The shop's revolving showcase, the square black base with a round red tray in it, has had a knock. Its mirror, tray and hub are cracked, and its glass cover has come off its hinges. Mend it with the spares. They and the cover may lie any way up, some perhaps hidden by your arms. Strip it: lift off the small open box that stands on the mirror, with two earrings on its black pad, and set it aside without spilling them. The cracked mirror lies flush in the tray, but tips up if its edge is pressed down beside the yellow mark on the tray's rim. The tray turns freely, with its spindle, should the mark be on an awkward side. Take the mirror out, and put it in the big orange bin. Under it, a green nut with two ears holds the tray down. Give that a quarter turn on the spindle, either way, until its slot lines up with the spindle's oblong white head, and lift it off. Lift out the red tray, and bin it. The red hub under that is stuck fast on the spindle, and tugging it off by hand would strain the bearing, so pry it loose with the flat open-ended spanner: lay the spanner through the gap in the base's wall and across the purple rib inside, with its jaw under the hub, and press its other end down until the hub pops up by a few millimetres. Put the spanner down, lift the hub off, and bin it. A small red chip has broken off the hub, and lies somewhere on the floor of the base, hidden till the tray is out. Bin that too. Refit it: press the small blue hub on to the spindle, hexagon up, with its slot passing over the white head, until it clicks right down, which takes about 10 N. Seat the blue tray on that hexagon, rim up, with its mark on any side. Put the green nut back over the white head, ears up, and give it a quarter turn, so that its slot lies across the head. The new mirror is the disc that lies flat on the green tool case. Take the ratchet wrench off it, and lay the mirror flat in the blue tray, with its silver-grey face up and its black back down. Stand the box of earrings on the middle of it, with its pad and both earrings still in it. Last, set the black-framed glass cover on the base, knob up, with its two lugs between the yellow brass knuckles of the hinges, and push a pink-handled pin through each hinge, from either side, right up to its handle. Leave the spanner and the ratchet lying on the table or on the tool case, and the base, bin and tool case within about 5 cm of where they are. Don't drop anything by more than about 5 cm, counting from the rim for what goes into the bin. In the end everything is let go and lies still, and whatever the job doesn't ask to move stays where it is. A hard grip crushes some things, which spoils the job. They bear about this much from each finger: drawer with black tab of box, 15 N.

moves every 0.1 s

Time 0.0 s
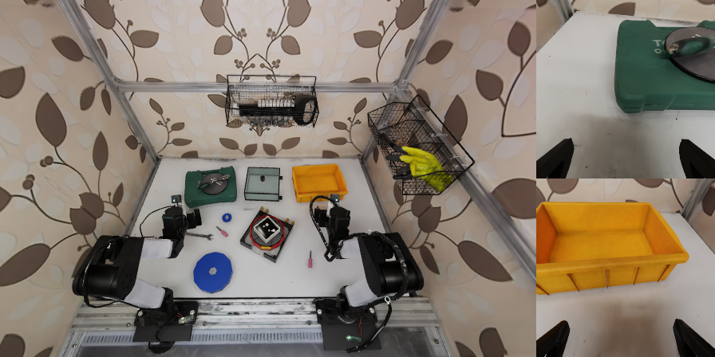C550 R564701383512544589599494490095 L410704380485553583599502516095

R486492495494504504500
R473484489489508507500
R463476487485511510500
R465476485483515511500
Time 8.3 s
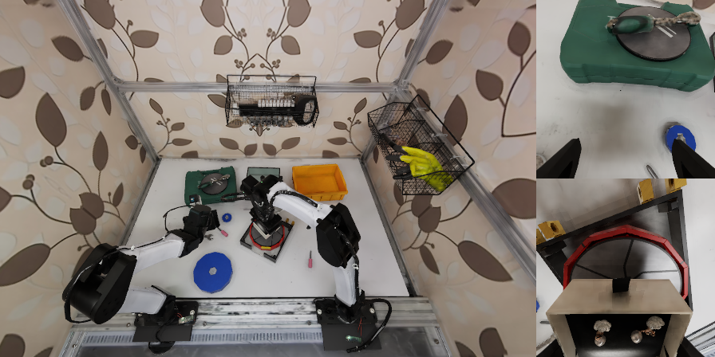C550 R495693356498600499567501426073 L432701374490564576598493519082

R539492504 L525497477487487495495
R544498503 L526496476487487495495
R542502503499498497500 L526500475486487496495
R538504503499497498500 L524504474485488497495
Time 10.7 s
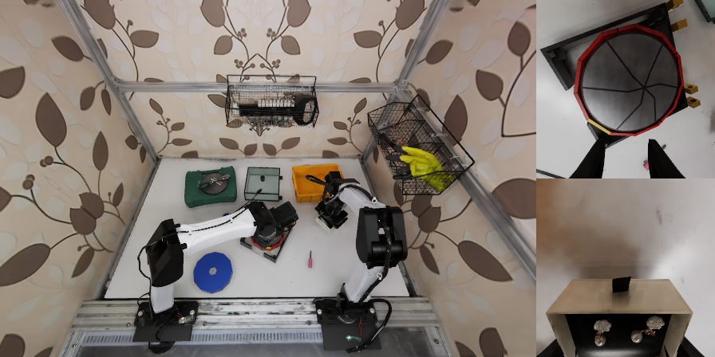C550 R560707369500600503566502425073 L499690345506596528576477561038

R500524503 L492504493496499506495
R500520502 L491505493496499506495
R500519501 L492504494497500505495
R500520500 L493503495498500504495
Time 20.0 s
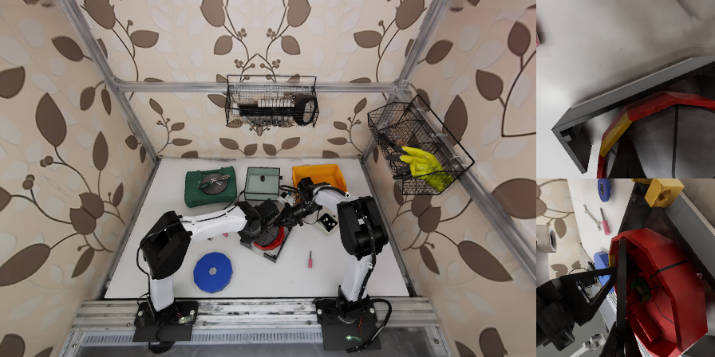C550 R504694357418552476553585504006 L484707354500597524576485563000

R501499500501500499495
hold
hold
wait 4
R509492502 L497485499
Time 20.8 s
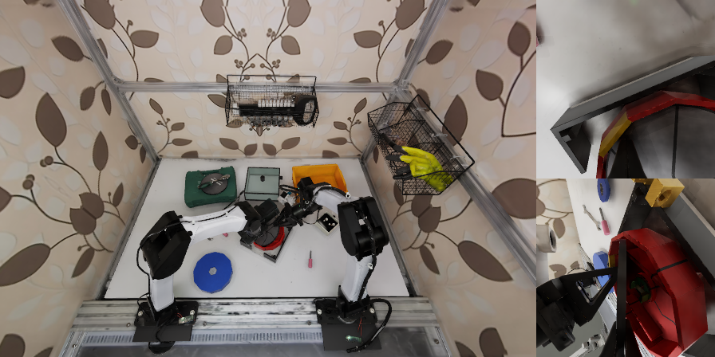C550 R504694357419553476554584504006 L485707354500597524576484563000

R517484505 L495470499
R526465507 L484453499
R531450509 L470441497
R528447512500504500495 L465452494499500504500
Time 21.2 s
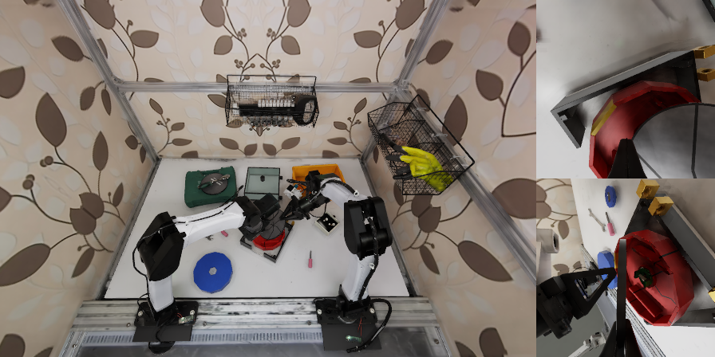C550 R511684362419554478555584505006 L486697354505597525576480562000

R523452511498509499495 L469464494499500504500
R519460511496512498495 L475480495499500505500
R519465517496516498495 L478490494498500506500
R520466523496519497495 L480490495499500505500
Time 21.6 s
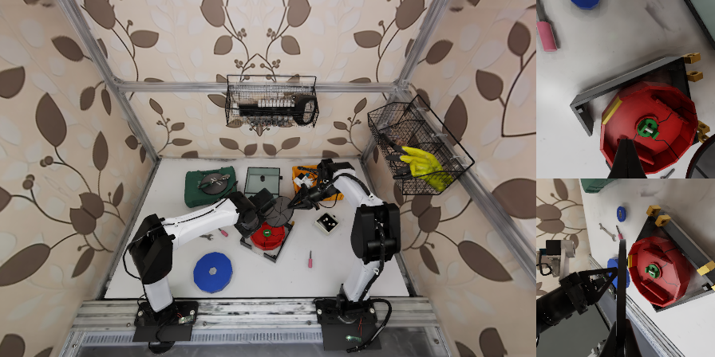C550 R517673365418556486556583501006 L484693354505597524576480562000

R518472522496517498495 L480490496499500505500
R520473527497519497495 L483489497500499504500
R521474529497521497495 L486491497500499503500
R517480525498518498495 L491494498
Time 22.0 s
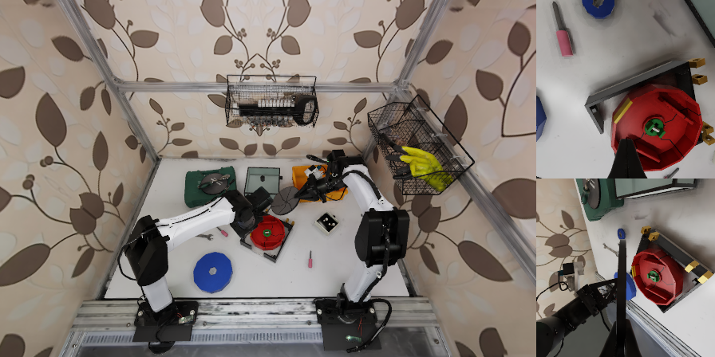C550 R523665372419559501558580486006 L480690353503597523577483562000

R520479529499520498495 L495499500
R523478534500522497495 L498501501
R527479541501525496495 L500501502
R530481544502527495495 L501501502
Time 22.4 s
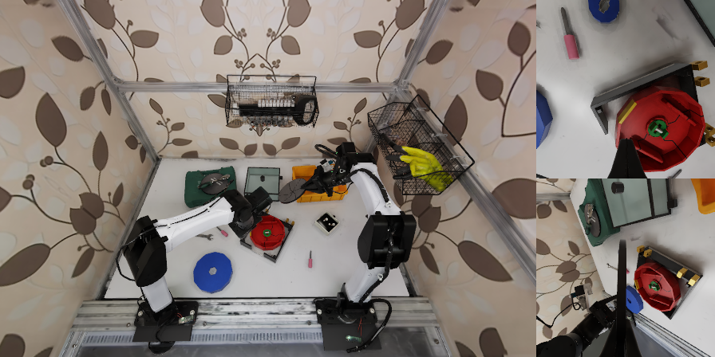C550 R530660380424563516557577471006 L479690353501597523577484562000

R530486545503528495495 L501501501
R530489545503528495495 L501501501
R532494547504528495495 L501501501
R533497549505529495495 L501501501
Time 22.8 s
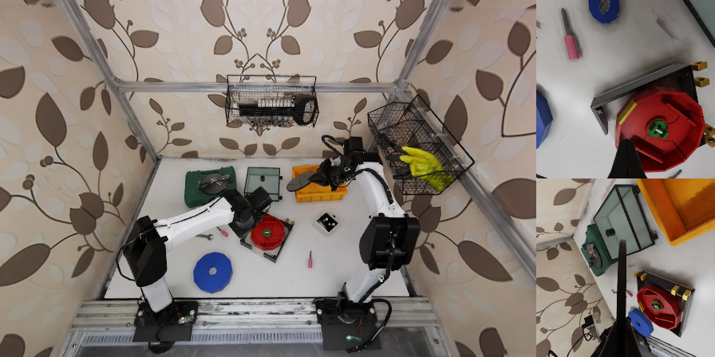C550 R538660390434568532553572455006 L479690353501597523577484562000

R534502550505529495495 L501501501
R535507550505529494495 L502501501
R535515549505529494495 L502501501
R535521549504529494495 L502501501
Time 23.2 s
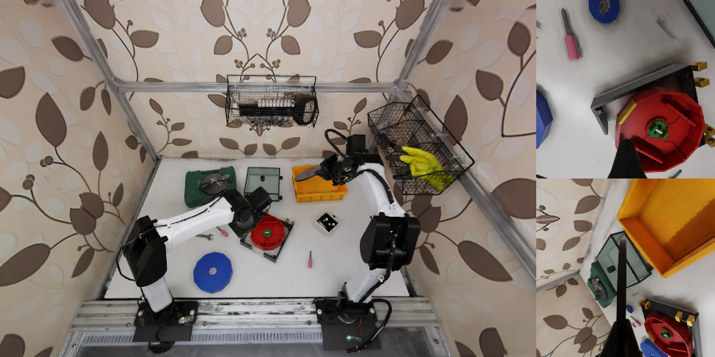C550 R545661399447571546545570445006 L479690353501597523577484562000

R528519542504522496495 L502501501
R528523542504521496495 L502501501
R528529543505521496495
R528531541504520496495
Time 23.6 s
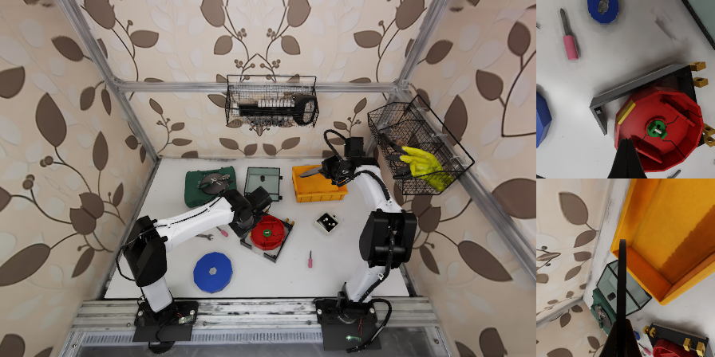C550 R552669407461573556536568436006 L479690353501597524577484562000

R521537536504516497495
R514539531505510498495 L500502499
R509535526506507498495 L500502499
R508530524506505499495
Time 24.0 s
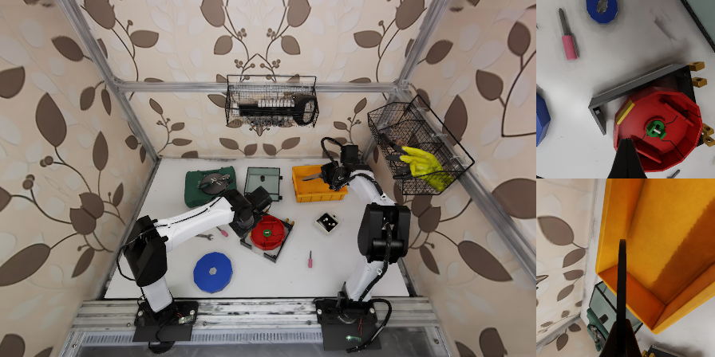C550 R555681410467575557531566431006 L479690353502597524577484562000

R507524524507504499495
R506521524508503499495
R505522523507503499495
R505522522506503499495
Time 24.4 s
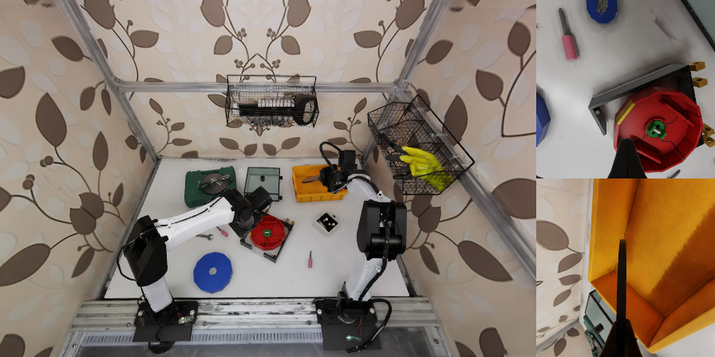C550 R555687412468574559531567432006 L479690353501597524577484562000

R504520521505503499495
R504514519505502499495
R504512518505502499495
R503512517505502499495
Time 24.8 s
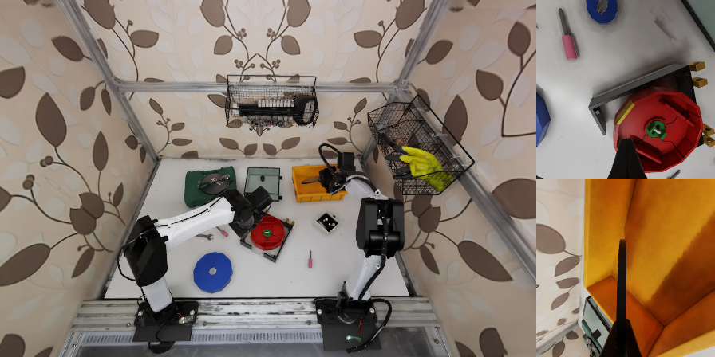C550 R555690413468574559530567432006 L479690353501597524577484562000

R503515516505502499495
R502517515504502499495
R502517515504502499495
R502514516504502499495
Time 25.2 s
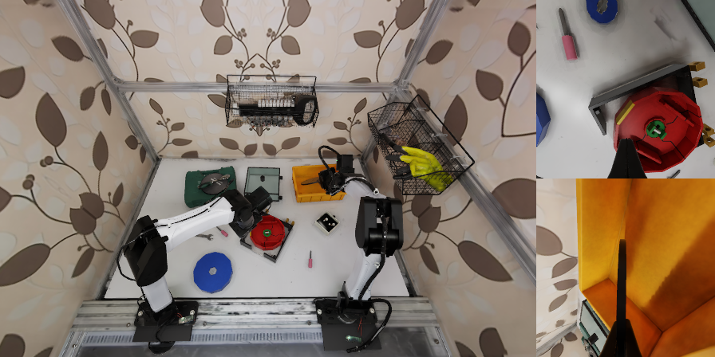C550 R555693414468574560530568433006 L479690353501597524577484562000

R502511515504502499495
R502508515504502499495
R502507514504502499495
R502507513504502499495
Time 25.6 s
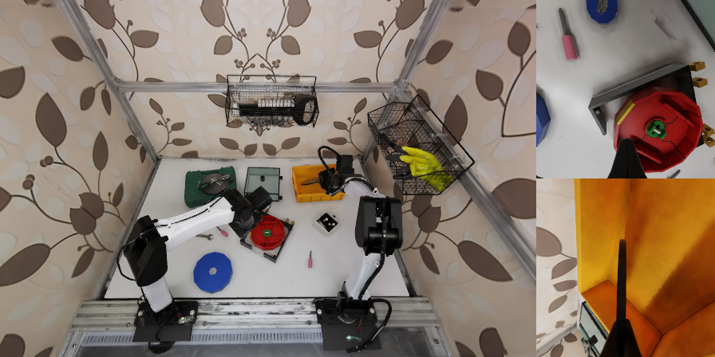C550 R556694415469573560530568433006 L479690353501597524577484562000

R501507513504502499495
R501506511503501499495
R500503508503501499495
R500498506
